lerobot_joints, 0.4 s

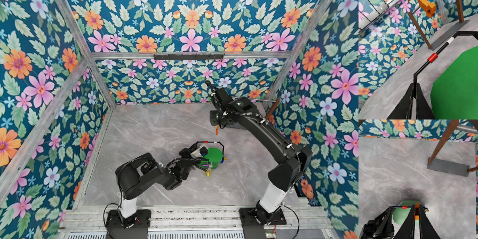R joints 31 101 108 -69 16 26, 383 -123 261, 50 -1 -86, 2 -100 2, 8. L joints -56 107 35 62 -33 32, 319 -13 126, 90 -40 -16, -40 -68 -61, 6. Camera -114 71 888, 63 0 -78, -2 -100 -1
{"right_j1.pos": 31.5, "right_j2.pos": 101.4, "right_j3.pos": 108.3, "right_j4.pos": -69.3, "right_j5.pos": 15.5, "right_j6.pos": 26.5, "right_grip.pos": 8, "left_j1.pos": -56.1, "left_j2.pos": 107.0, "left_j3.pos": 34.9, "left_j4.pos": 62.0, "left_j5.pos": -32.7, "left_j6.pos": 32.2, "left_grip.pos": 6}

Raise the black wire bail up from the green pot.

{"right_j1.pos": 30.4, "right_j2.pos": 101.5, "right_j3.pos": 102.2, "right_j4.pos": -65.3, "right_j5.pos": 14.3, "right_j6.pos": 29.6, "right_grip.pos": 0, "left_j1.pos": -56.1, "left_j2.pos": 107.0, "left_j3.pos": 34.9, "left_j4.pos": 62.0, "left_j5.pos": -32.7, "left_j6.pos": 32.3, "left_grip.pos": 0}
